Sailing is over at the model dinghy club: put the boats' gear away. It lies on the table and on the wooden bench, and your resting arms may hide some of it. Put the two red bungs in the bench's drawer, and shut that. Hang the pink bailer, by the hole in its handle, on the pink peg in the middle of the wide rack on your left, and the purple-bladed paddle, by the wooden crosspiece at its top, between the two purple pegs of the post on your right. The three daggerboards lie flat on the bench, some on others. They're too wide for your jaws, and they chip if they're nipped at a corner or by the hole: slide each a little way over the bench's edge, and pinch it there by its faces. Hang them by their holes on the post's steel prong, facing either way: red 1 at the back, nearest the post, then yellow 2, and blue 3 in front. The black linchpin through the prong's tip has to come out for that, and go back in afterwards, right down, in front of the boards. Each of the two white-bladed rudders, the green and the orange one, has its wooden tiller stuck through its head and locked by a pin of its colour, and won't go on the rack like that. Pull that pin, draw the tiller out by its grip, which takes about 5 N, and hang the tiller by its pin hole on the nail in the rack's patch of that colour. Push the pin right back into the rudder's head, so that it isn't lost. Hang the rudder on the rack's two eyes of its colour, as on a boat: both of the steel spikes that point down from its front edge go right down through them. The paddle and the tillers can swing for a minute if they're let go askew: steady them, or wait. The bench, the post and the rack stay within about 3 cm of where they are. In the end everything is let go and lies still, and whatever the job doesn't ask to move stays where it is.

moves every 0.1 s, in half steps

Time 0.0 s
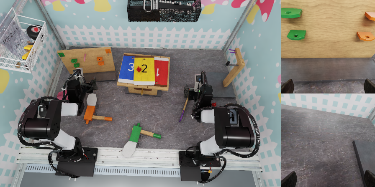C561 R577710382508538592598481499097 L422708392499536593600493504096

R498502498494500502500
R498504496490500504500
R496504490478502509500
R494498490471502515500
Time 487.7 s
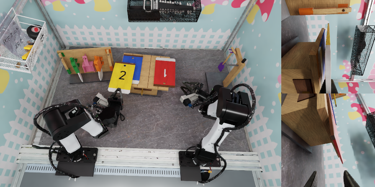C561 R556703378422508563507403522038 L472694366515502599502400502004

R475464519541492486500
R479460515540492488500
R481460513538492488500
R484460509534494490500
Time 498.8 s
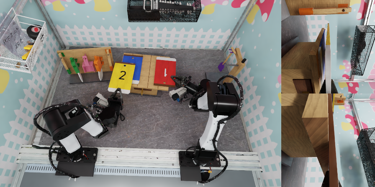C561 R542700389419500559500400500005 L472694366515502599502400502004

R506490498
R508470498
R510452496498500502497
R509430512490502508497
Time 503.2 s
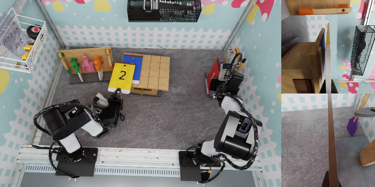C561 R602698384509555583599501489005 L472694366514502599502400502004

R511462514516498497497
R509462516516498495497
R507462518516498495497
R507462518516498493497
R507462518516498493497
R507462518516498493497
R507462518516498493497
R507462518516498493497
R507462518516498493497
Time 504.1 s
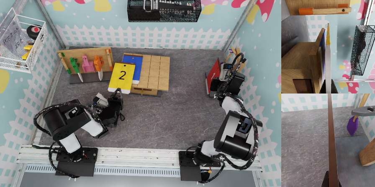C561 R602698383508555583599502489005 L472694366514502599502400502004

R507464518514498493497
R507464518514498493497
R505466516514500495497
R505468516514500495497
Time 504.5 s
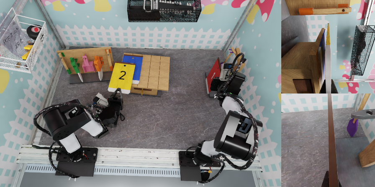C561 R602697384507554584600501490005 L472694366514502599502400502004

R505468514512500495497
R505470514512500495497
R505472514512500495497
R505470514512500495497
R505472514512500495497
R505472514512500495497
R505472514512500495497
R505472514512500495497
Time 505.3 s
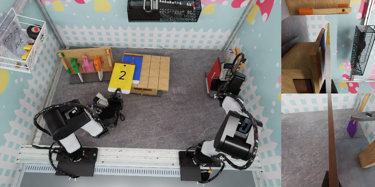C561 R602697384507553584600501490005 L472694366514502599502400502004

R505472512512500495497
R504476510510502496497
R504480508506502498497
R504484506
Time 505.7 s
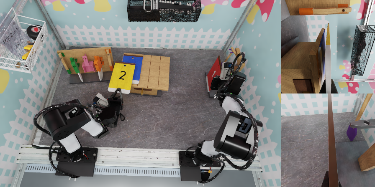C561 R602695385507551586600501491005 L472694366514502599502400502004

R504484506
R504486506
R504486504
R502488504
R490502498
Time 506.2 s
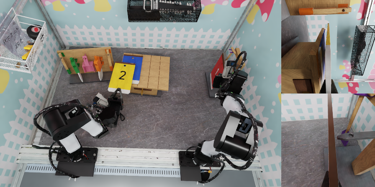C561 R606692386513547587599497487005 L472694366514502599502400502004

R482512495496494504497
R480514495496494506497
R480514495494494506497
R478516495494492506497
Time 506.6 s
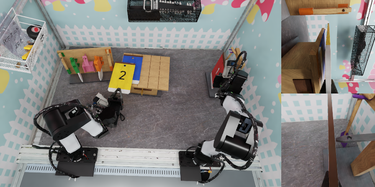C561 R606691387514546588599497486005 L472694366514502599502400502004

R478516493494492506497
R478516493494492508497
R478516493494492508497
R478518493494492508497
R478518493494494508497
R478518493494492508497
R478518493494492508497
R476518493492492506497
R476518493492492508497
R476518493492492508497
R476518493492492508497
R476518493492492508497
R476518493492492508497
R476518493492492508497
R480514495494494506497
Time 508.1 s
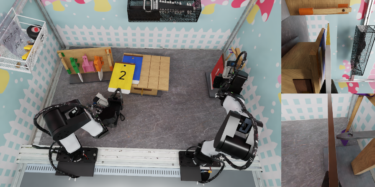C561 R606693386512548587599498487005 L472694366514502599502400502004

R484510495496496504497
R488506499
R490504498
R492504498
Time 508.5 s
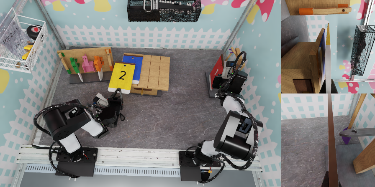C561 R605693386511549586599498488005 L472694366514502599502400502004

R492504498
R492502498
R494502498
R496502498
R498500498
R502500500502498502497
R506500500
R510498502
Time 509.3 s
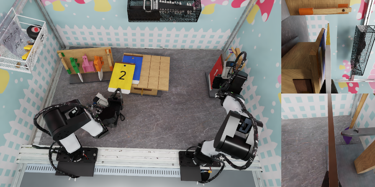C561 R605693386510549587599499489005 L472694366514502599502400502004

R514498501
R514500503
R514502503
R514504503
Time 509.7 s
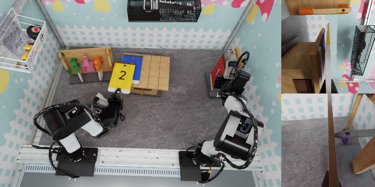C561 R607692385510548587599500489005 L472694366514502599502400502004

R512506501
R512504503
R508506502
R508506504
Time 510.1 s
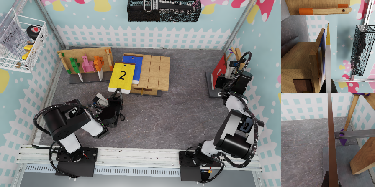C561 R608692386510548587599500489005 L472694366514502599502400502004

R504506502
R504506502
R504506502
R504506502
R504506502
R504506502
R502506502
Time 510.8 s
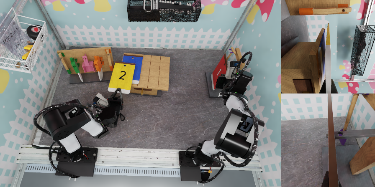C561 R609693386510548587599500489005 L472694366514502599502400502004

R500504502
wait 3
R502500502
R504498502
R510498500
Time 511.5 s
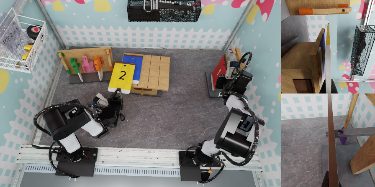C561 R609693386509549587599500489005 L472694366514502599502400502004

R516496499
R514498499
R512498499
R512500499
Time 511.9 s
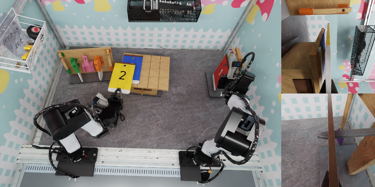C561 R611693386510548587599500489005 L472694366514502599502400502004

R512500499
R514500499
R514500499
R512500499
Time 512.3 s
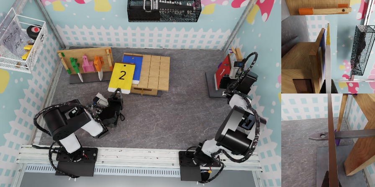C561 R614693386510548587599500489005 L472694366514502599502400502004

R514502499
R514502497500500500497
R512502497
R514502497
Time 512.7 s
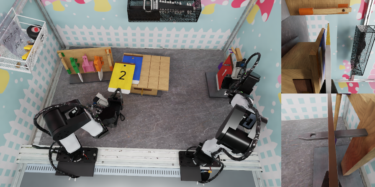C561 R616693385510548587599500488005 L472694366514502599502400502004

R514500499
R514500501
R514500499
R512500499
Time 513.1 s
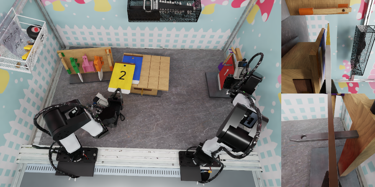C561 R619693385511548587599499488005 L472694366514502599502400502004

R512500497
R512502497
R514502497
R512502499
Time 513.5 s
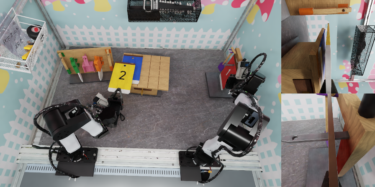C561 R622693385511547587599499488005 L472694366514502599502400502004

R512504497
R512504497
R510502498
R510504498
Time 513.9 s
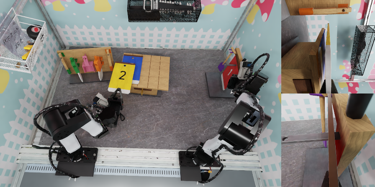C561 R624693385511547587599499488005 L472694366514502599502400502004

R508506498498500500497
R508508498
R506508498
R502506500
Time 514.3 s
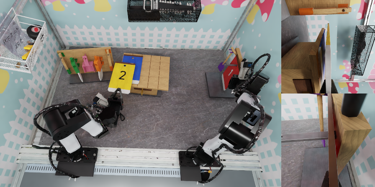C561 R625693385511548587599499488005 L472694366514502599502400502004

R502504500
hold
hold
R502502498498500502514
R502502498498500502508
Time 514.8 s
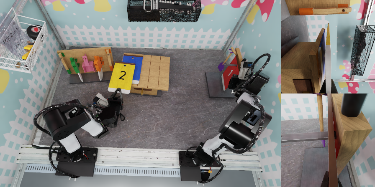C561 R625693385511547587599499489010 L472694366514502599502400502004

R500502498498500502505
R496510496
R494514494
R494514494
R494514494
R493510488 L502492500
R493506482 L506484500
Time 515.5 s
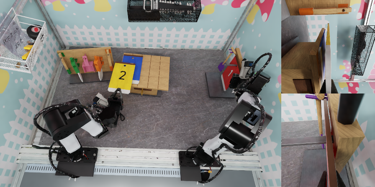C561 R626692386511547588599498489012 L472694366514502599502400502004

R490498466 L516466501500502500496
R486488451 L526448503502506498496
R476476447498500506500 L548440510502512494496
R464474448501498512500 L569448513502520494496
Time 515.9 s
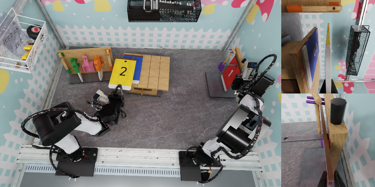C561 R626687381512545588599498488012 L475686368515499599499400500004

R462490460499498514500 L566468509498522498496
R457498470497496524500 L577474511498528496496
R451500478497498532500 L585474512500534494496
R445494480500498536500 L595464516502538490496
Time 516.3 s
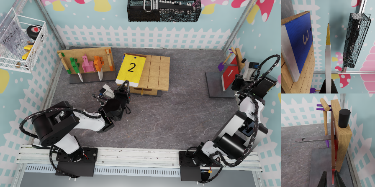C561 R622683378508544590599505489012 L485681370527498596496400499004

R439482485502498540500 L601466519503540488496
R437476489502496542500 L603472519502540490496
R434478493500496544500 L601472521501540488496
R432474497500494546500 L599468520501540488496
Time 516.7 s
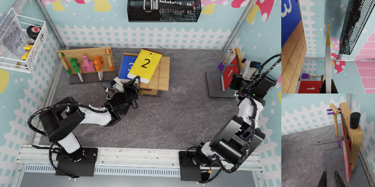C561 R615679377500542591597521490012 L499676374543495590490401499004

R434466497502494544500 L597464520503540486496
R436458497502496544500 L597466518503540488496
R436458497502496544500 L597466518503540488496
R436460499500494544500 L597464518503542486496
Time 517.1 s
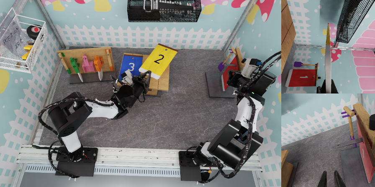C561 R608673378490539592592539493012 L513671378557490581484401499004

R436462497498494542500 L597462518503542486496
R438462497496494542500 L597462518501542486496
R438460495496494542500 L597462514501540486496
R438460495496494542500 L595462514503540486496
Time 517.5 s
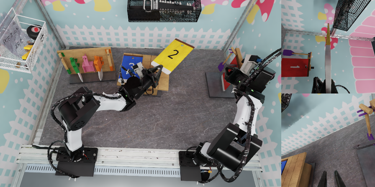C561 R600666379481536591583555496012 L527665382570484570476403501004

R436458495494492544500 L595464514503540488496
R432458495492492546500 L593466516503540488496
R440462495492492542500 L579470510502536490496
R434458493490492546500 L562476507502532492496
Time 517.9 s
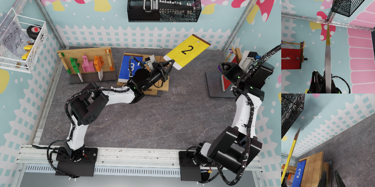C561 R592660380471532590571570498012 L540661385579478557471404504004

R432454493488490549500 L548482502500526494496
R442462493490492539500 L534486502500518494496
R446464492490492537500 L520492499500512496496
R450472492488492535500 L512494499500508496496
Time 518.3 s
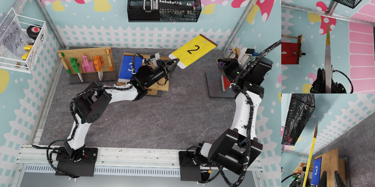C561 R585654381462529588558582498012 L545660385583477550470405506004

R452474494488492535500 L508494500500506498496
R460478496489494529500 L506494502
R466486498489494527512 L504492502
R468490499489494525512 L504490502
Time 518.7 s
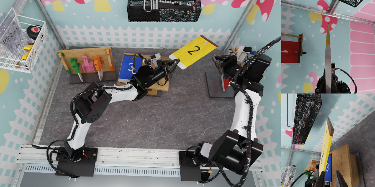C561 R580650381456526586547588498020 L545660385584478550470405507004

R470492501489494523507 L504490504
R474496505491494520500 L504490504
R476498505491494518500 L504488504
R480498507491494518500 L502488504
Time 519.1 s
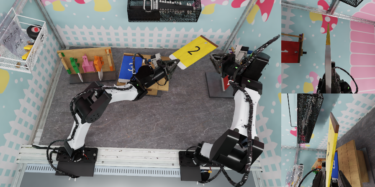C561 R577649382451525583539592495023 L545660385584478550471405507004

R480494509493494516500 L502488504
R484494505497496512500 L502488504
R486496503498498508500 L504488502
R488498501 L504490502
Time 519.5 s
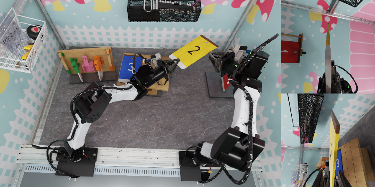C561 R576648383449524582534594493023 L545660385584477549470405507004

R490500498 L502490502
R492502498 L502494502
R492504498 L502494502
R492504498 L502496502
R492504498 L502494502
R492504498 L502494502
R492504498 L502494502
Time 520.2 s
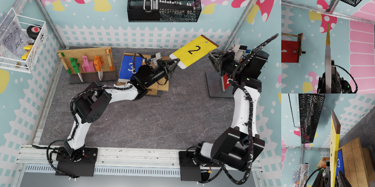C561 R575648383449524582533594494023 L545659385584477549470405507004

R492504498 L502494502
R496506498 L502496502
R498506498
R498506496
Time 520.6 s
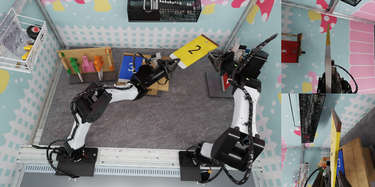C561 R575648383448523582533594494023 L545659385584477549470405507004

R498506496
R498506496 L498496500
R498506496 L498496500
R498506496 L498496500
R498506496
R498504498 L500496498
hold
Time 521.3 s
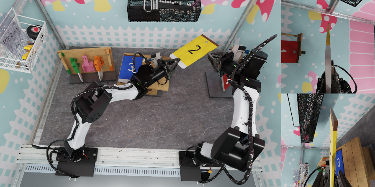C561 R575649383448524582533594493023 L545659386584477549470405507004

L500496498
L500496498
L500496498
hold
L500496500
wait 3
R498504504
R494508506
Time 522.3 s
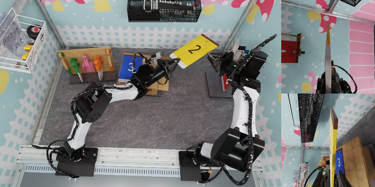C561 R574649383448524582533594494023 L545659386584476549469405507004

R491512514
R489514523498502502500
R493510520
R497512524
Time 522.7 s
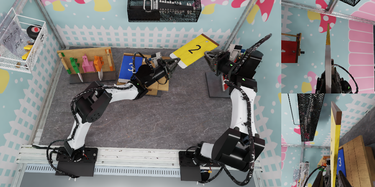C561 R571649384447523581532594495023 L545659386584476549469405507004

R501518526
R499520528
R501520524
R501518524
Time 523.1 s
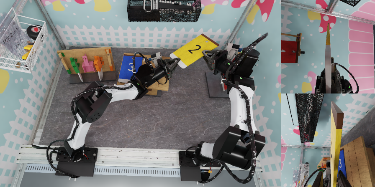C561 R570650386447523582532595494023 L545659386584476549469405507004

R501516524
R501516522
R503516520
R505514518
